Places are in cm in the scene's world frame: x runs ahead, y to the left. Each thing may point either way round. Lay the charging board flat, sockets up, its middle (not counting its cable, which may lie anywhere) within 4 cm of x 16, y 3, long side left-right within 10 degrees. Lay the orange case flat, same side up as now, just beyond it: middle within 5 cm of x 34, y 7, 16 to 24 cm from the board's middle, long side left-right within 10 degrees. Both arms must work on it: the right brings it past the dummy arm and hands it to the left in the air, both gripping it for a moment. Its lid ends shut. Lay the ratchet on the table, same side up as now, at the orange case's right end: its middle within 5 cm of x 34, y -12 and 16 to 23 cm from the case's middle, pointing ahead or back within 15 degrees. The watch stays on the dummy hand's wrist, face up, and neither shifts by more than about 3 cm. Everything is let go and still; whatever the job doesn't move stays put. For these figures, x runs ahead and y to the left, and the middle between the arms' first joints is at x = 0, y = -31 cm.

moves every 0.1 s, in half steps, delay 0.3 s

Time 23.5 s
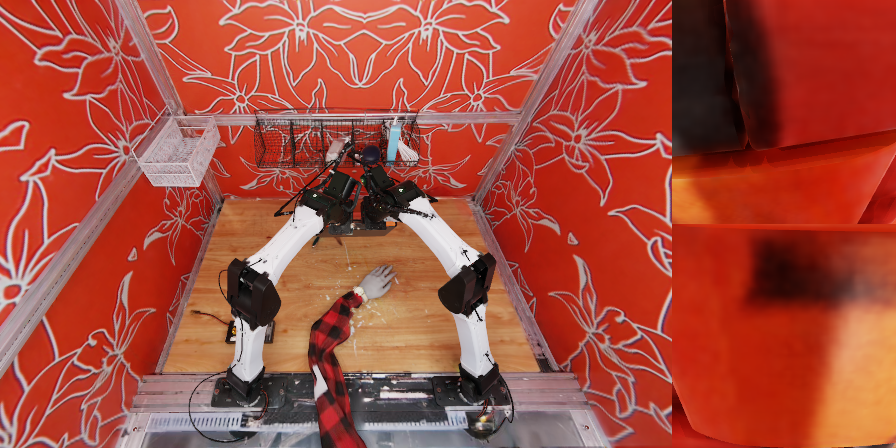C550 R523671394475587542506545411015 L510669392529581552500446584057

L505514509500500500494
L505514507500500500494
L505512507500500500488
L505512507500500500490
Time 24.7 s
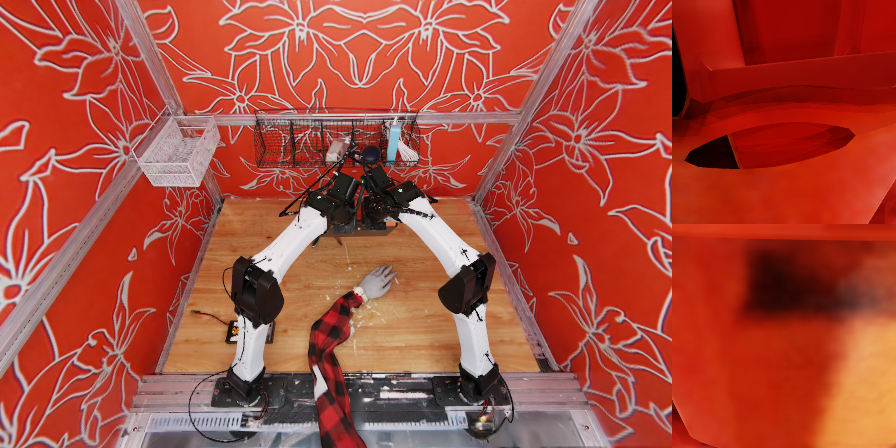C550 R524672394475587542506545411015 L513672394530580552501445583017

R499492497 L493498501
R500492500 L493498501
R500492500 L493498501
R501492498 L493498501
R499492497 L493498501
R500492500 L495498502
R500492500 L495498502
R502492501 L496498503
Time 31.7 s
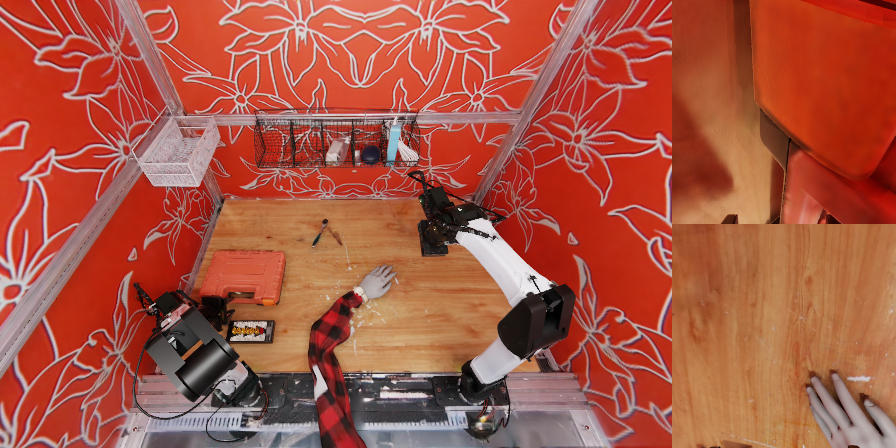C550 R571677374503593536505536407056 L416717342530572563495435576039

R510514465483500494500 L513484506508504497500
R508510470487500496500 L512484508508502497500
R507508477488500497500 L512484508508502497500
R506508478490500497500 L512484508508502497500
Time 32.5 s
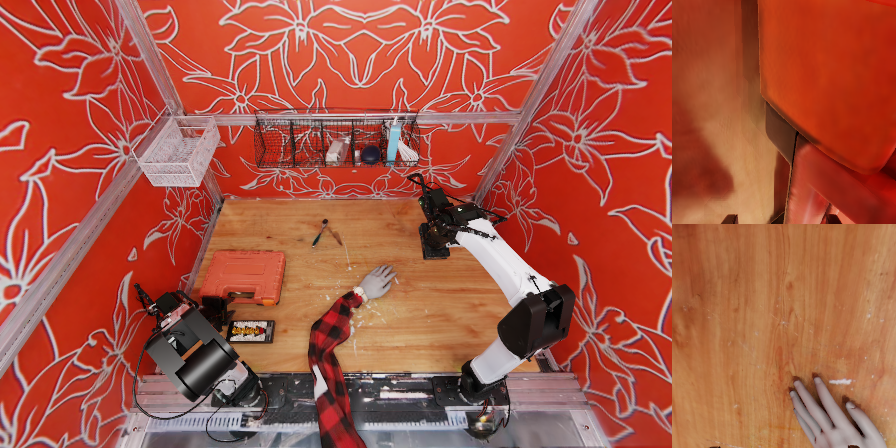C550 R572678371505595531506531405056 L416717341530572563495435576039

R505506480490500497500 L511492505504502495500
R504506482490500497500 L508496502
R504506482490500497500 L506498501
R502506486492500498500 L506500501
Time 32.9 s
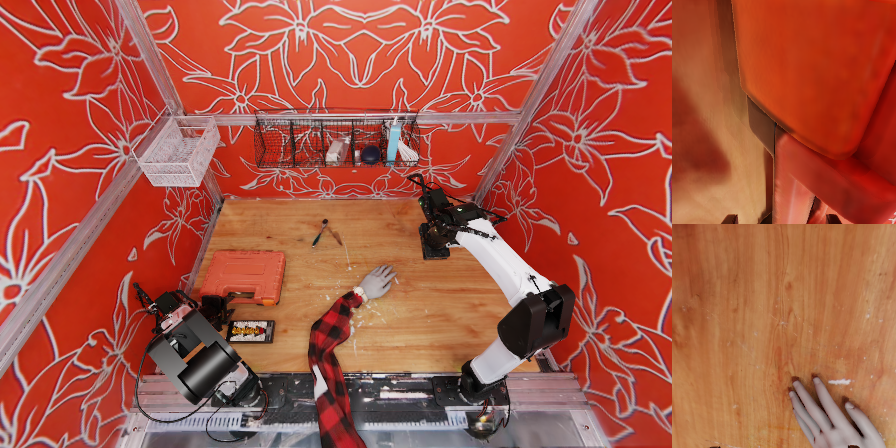C550 R572678371505595531506531405056 L416716342530570565495433574039

R503504488494500499500 L506500501
R503504490 L506500501
R503504490 L504500500
R503504490 L504500500
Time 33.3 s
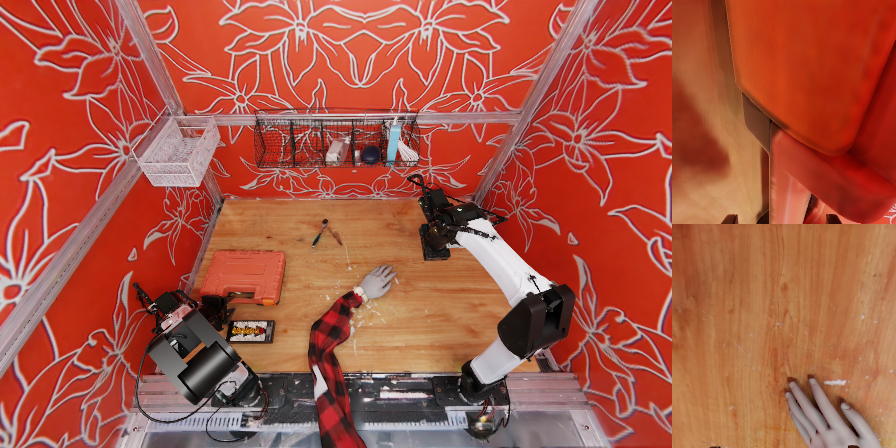C550 R572679371505595530506530405056 L416715342531570565495433574039

R503504490 L504500500
R503504490 L506500501
R503504490 L506500501
R501502494 L504500500
R500502496 L504500500
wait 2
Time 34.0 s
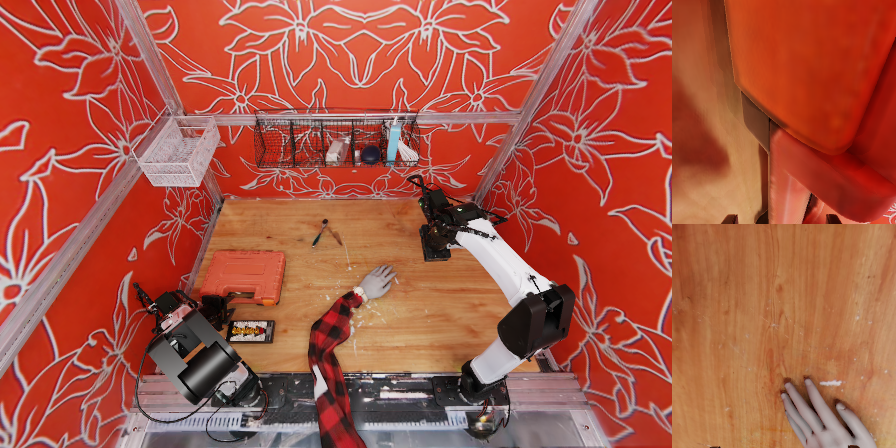C550 R572679370506596528506528404056 L416715342531569565495433574039

hold
L506470501498512504500
L509438500499524511500
L510412503499538520500
L515404501498544523500
L544426515494556531500
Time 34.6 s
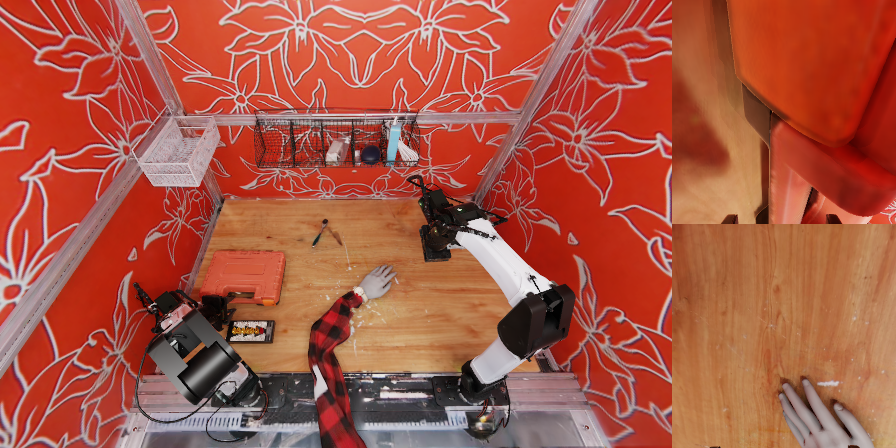C550 R572679369506596528506528404056 L417712343533570564498433574039

L568446528493564537500
L588476553499568544500
L585496572504564551500
L579512589508560553500
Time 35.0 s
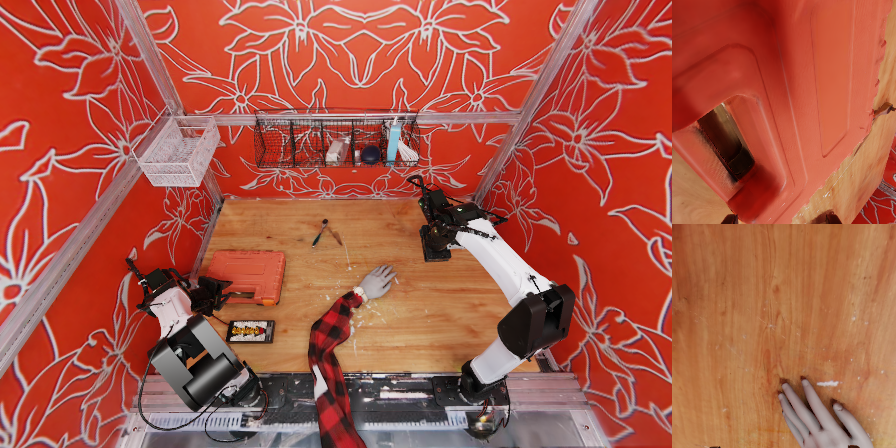C550 R572679369506596528506527404056 L422696349539573556528432568039

L569516606513556555500
L560514620519554558500
L560510624523556558500
L561508627525558559500
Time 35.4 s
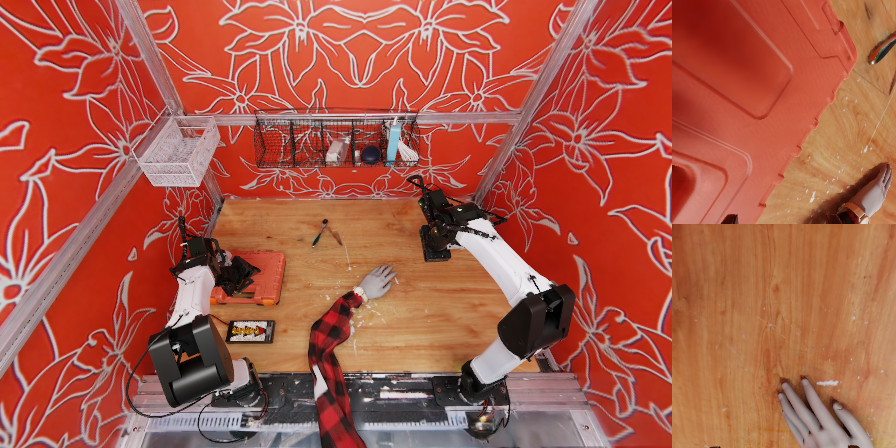C550 R572679369506596528506527404056 L441696360543580542564440549039

L563508628527558560500
L563512623526558557500
L561516618525556554500
L554522608523546549500
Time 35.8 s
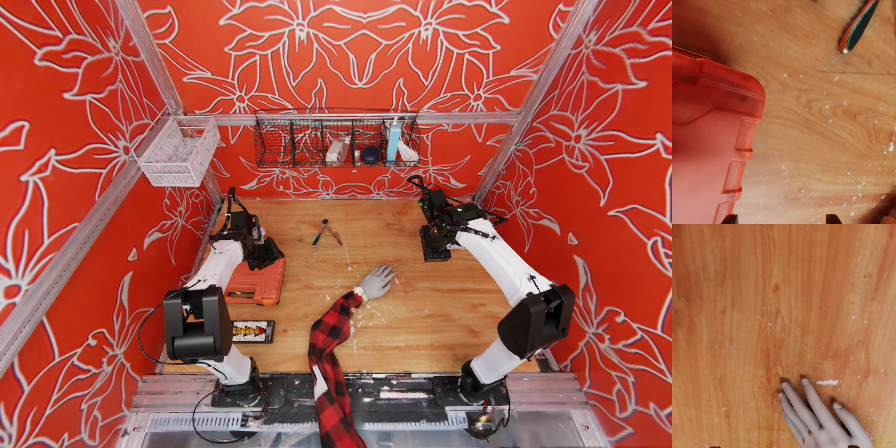C550 R572679369505596528506527404056 L455696378536586536588455518039

L550526595523536544500
L547530587520530541506
L547528591521528539506
L548528599522528537506
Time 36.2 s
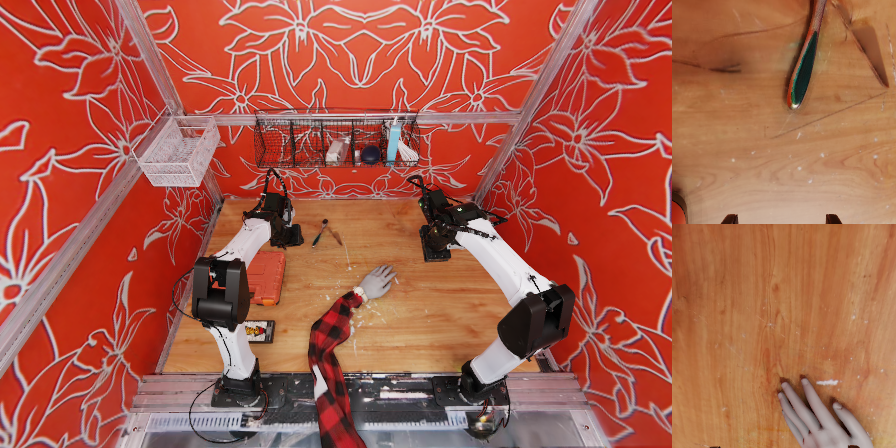C550 R572679369505596528506527404056 L469698395528588537596474489039

L550528595523528535500
L529524565517520528500
L506518538512510521500
L488510521506504514500
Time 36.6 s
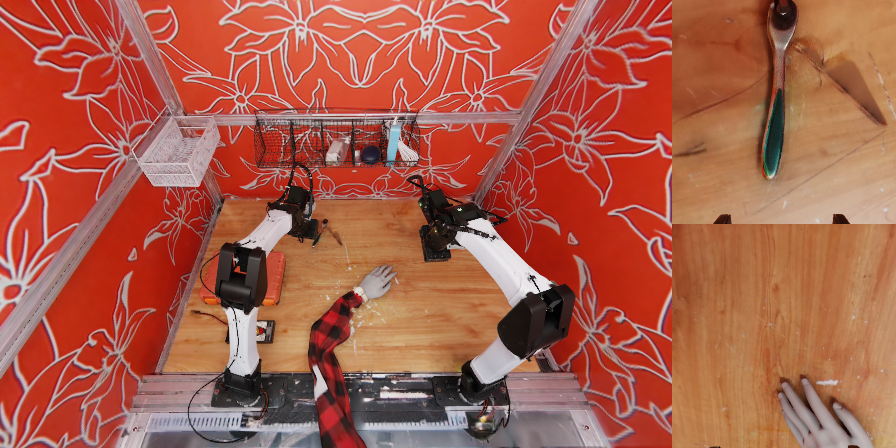C550 R572679369505596528506527404056 L480702408522588541595489471046

L486506520506500510500
L489506519506500510500
L487508518505498509500
L488508516505498507500
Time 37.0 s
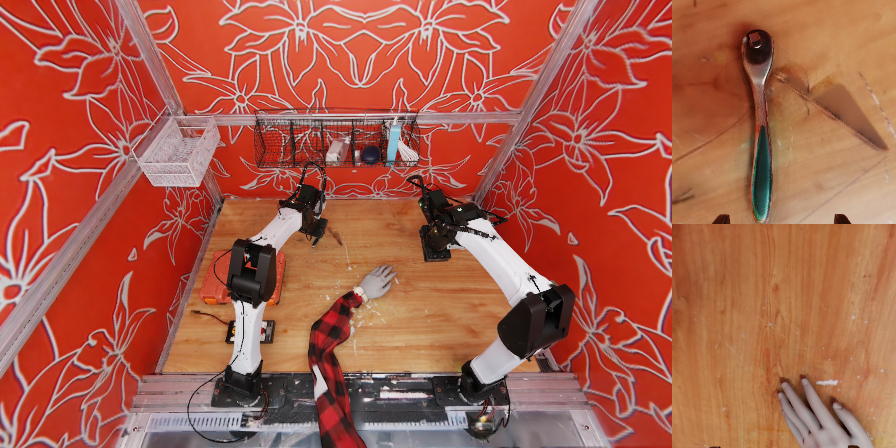C550 R572679369505596528506527404056 L483703410520588542594495465046

L490508517505498507500
L490510517505498507500
L490510517504498506500
L490510517504498506500
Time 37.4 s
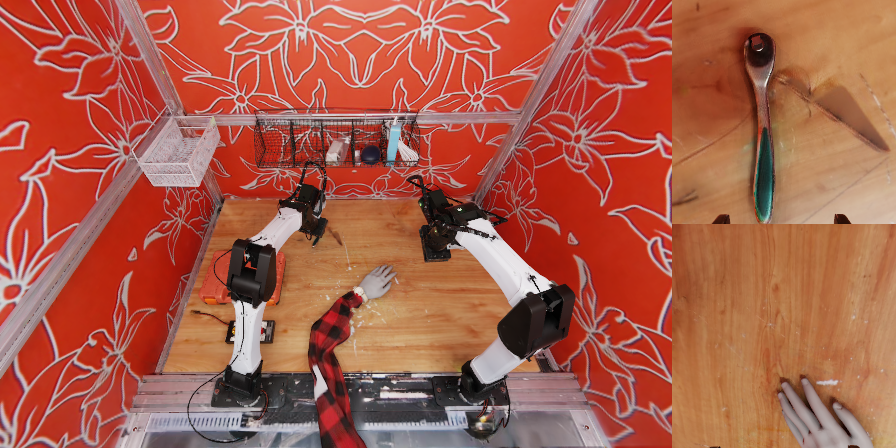C550 R572679369505596528506527404056 L483703410520588542594496465046

L490510517504498506500
L490510517504498506500
L490508517504498506500
L491508514504498506500
L490506511505498504500
L493504510
L494504508
L494504508
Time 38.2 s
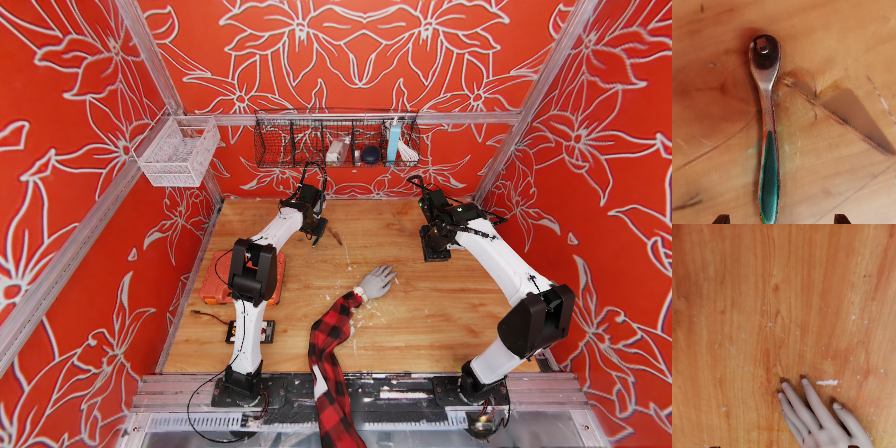C550 R572679369505596528506527404056 L482703411518589543594498466046

L495504506
L495504506
L495504506
L495504506
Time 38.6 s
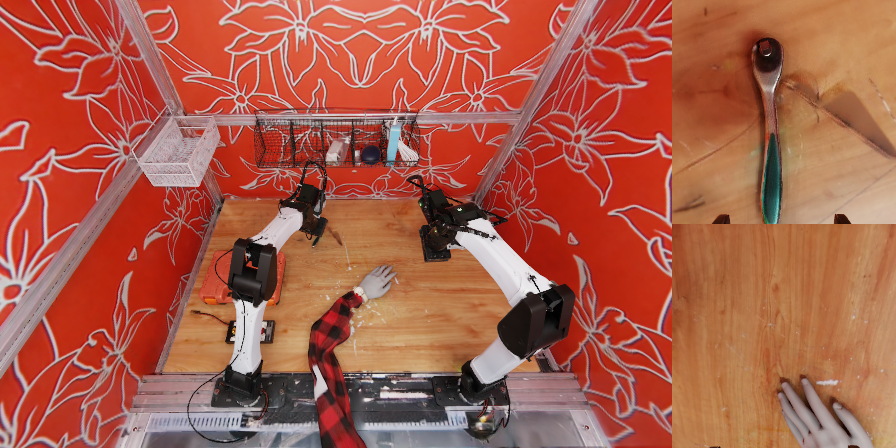C550 R572679369505596528506527404056 L482703412518588544594498466046

L495504506
L495504506
L496506505
L496506503
L496508500
L496508498
L497508496
L495508496
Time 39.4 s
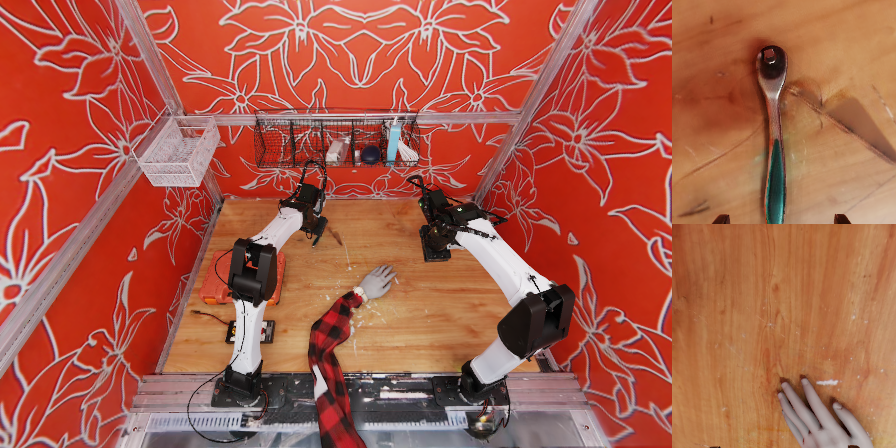C550 R572679369505596528506527404056 L482703413517587545594499466046

L499536511489500504500
L501562525481498507500
L502562523481498507500
L497566512479498507500
L495552502479498507500
L497540510484498506500
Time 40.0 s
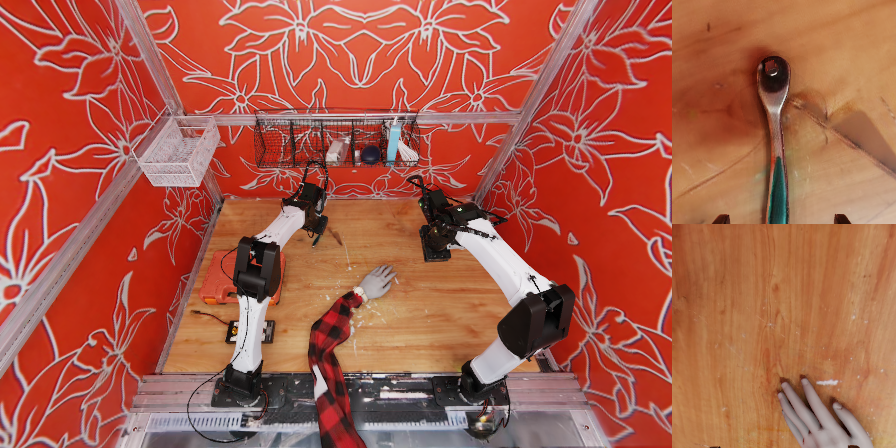C550 R572679369505596528506527404056 L483709418516589542594499466046

L495528502487498505500
L494532490487498505500
L494530490489498504500
L495528496493498501500
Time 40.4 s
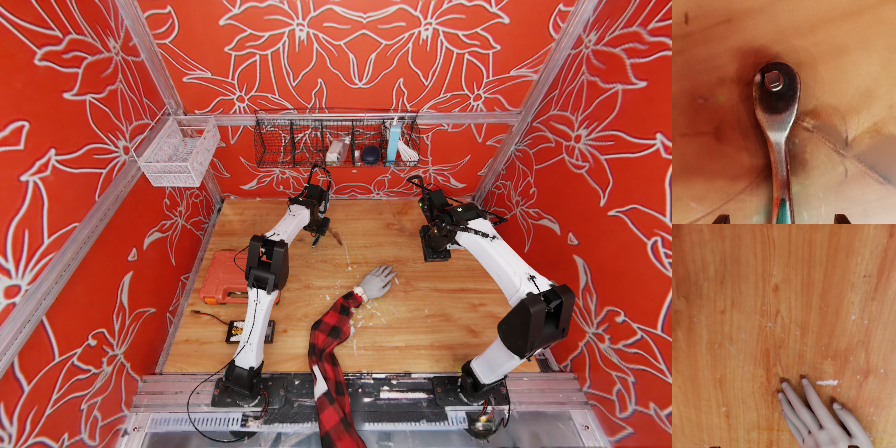C550 R572679369505596528506527404056 L483716421513592536594500466046

L495522496
L496518498
L498518499
L500524500
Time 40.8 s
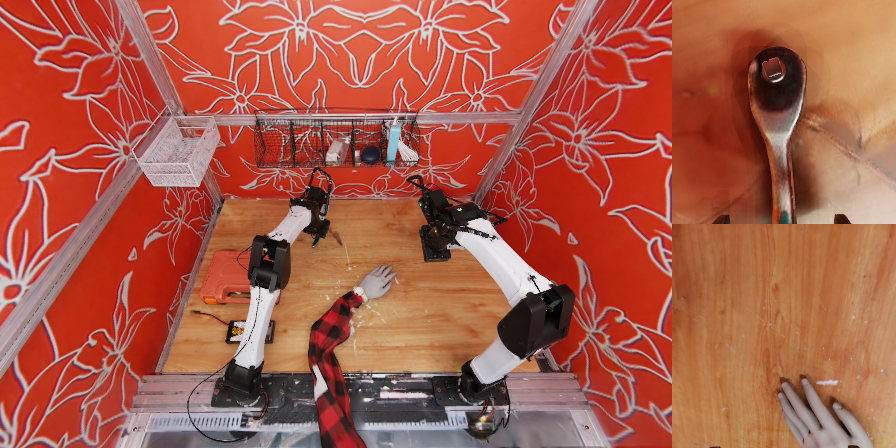C550 R572679369505596528506527404056 L483720420512593533594500466046

L500528500
L498530499
L497526496
L498522495
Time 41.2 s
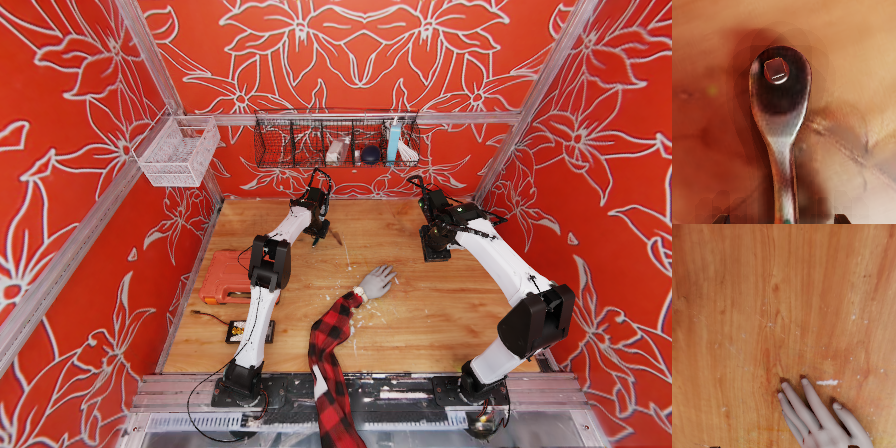C550 R572679369505596528506527404056 L483721421512593534594500467046

L497522492
L498522490
L496522489
L496522489495500502500
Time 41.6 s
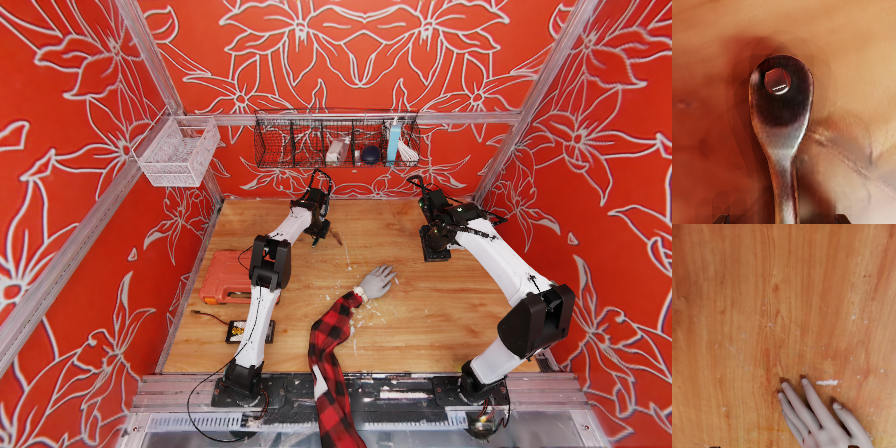C550 R572679369505596528506527404056 L483722421513593535594500467046

L496522489495500502500
L496522489493500501500
L495522487493500501500
L495522487493500501500
L495522487493500501500
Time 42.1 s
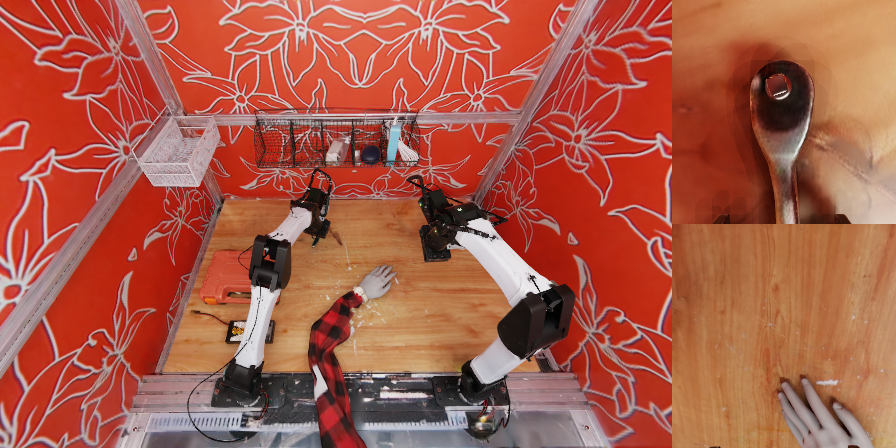C550 R572679369505596528506527404056 L483722422513593536594500467046

L496522485493500501500
L496522485493500501500
L496522485490500502500
L495522482490498502500
L495522482490498502500
L495524482490500502478
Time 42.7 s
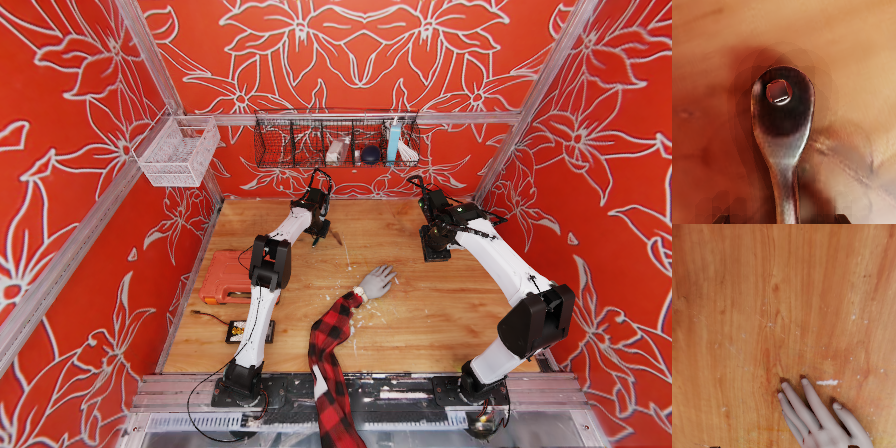C550 R572679369505596528506527404056 L483722422513592536594500467046

L495528482490500502478
L495528482490500502464
L498528481490500502475
L499528479488500501490
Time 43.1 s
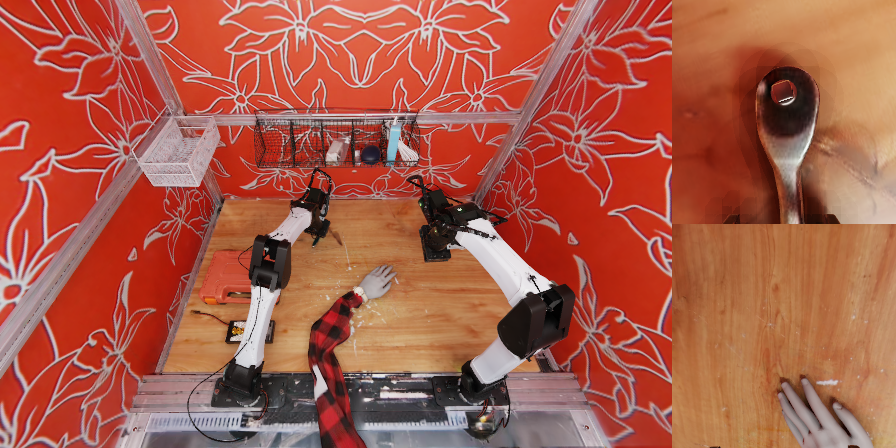C550 R572679369505596528506527404056 L483722423512592537594501467025

L499528479488500501490
L499528479488500501490
L498496468488500501490
L495464455488500501490
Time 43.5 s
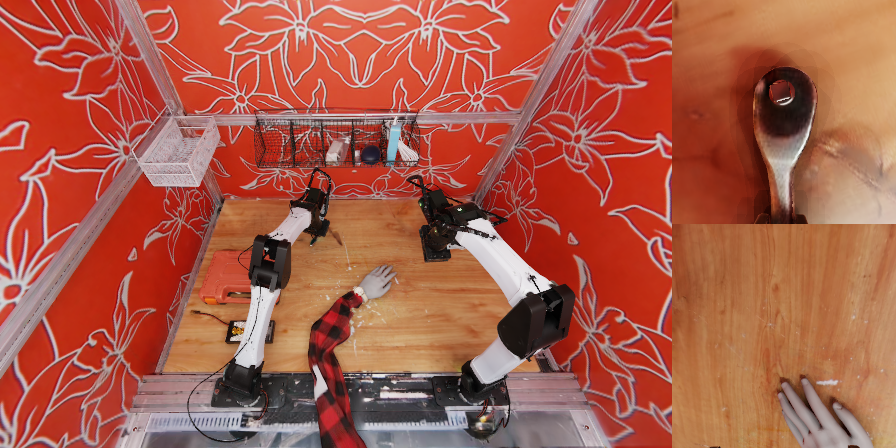C550 R572679369505596528506527404056 L482722423512592537594501467011

L491440436488500501490
L488414419491498500490
L482408394494488499490
L482406385504476497490
L481414382512466494490
L488422392520462494490
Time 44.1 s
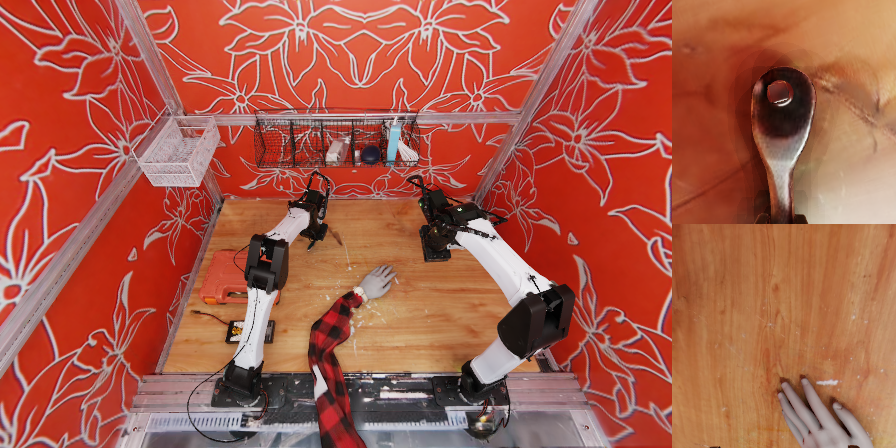C550 R572679369505596528506527404056 L479720411509596528595501468011

L489432402523460493490
L488440405522458495490
L484452408522458495490
L482462407522456495490
